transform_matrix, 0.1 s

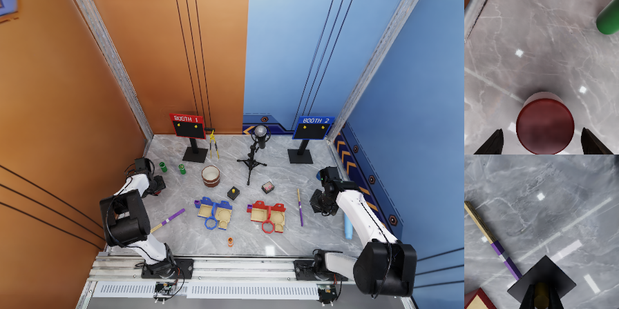R 228 -332 96, 17 -11 -98, -59 -81 -1, 12. L 337 438 48, 33 19 -93, 50 -87 0, 72. Camera -122 41 892, 63 1 -78, 1 -100 -1
right matrix: 0.789 -0.589 0.174 0.228 -0.578 -0.808 -0.111 -0.332 0.205 -0.013 -0.979 0.096; gripper: 0.012
left matrix: 0.802 0.499 0.328 0.337 0.462 -0.866 0.190 0.438 0.379 0.000 -0.925 0.048; gripper: 0.072

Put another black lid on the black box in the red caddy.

right matrix: 0.837 -0.521 0.165 0.250 -0.511 -0.853 -0.106 -0.310 0.196 0.004 -0.981 0.106; gripper: 0.005
left matrix: 0.802 0.499 0.328 0.337 0.462 -0.867 0.189 0.437 0.379 -0.001 -0.926 0.048; gripper: 0.071
